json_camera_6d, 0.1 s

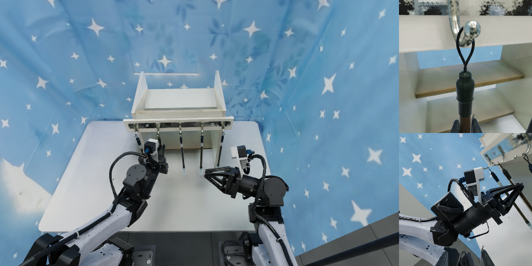R 30 127 615, -96 -27 8, 13 -16 98, 27. L -145 55 759, 23 -73 64, 97 19 -14, 9. Camera 849, 1 -65 -76
{"right": {"position": [0.030, 0.127, 0.615], "rotation": [0.252, -0.949, -0.192, 0.128, -0.164, 0.978], "gripper": 0.027}, "left": {"position": [-0.145, 0.055, 0.759], "rotation": [0.017, -0.657, -0.754, 0.973, 0.185, -0.139], "gripper": 0.009}}

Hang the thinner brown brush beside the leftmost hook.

{"right": {"position": [0.030, 0.127, 0.615], "rotation": [0.252, -0.948, -0.194, 0.128, -0.166, 0.978], "gripper": 0.028}, "left": {"position": [-0.144, 0.052, 0.763], "rotation": [0.007, -0.645, -0.764, 0.971, 0.187, -0.149], "gripper": 0.000}}
